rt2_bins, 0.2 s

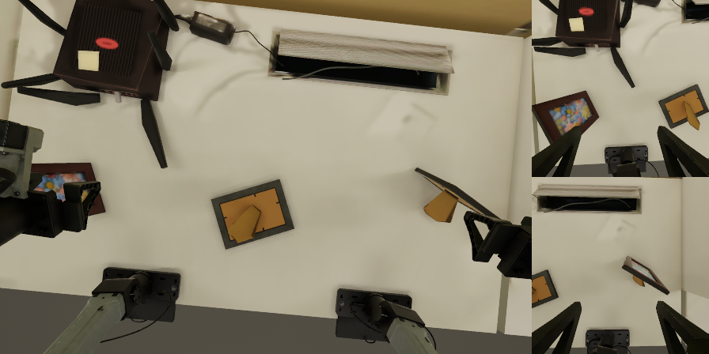R 275 -358 306, 46 -1 -89, 0 -100 2, 92. L 265 330 293, 40 -3 -92, -5 -100 1, 92. Camera 298 25 707, 2 -2 -100, 10 -99 2

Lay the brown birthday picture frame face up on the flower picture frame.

0 128 128 128 128 128 128 0 123 92 109 127 147 107 0
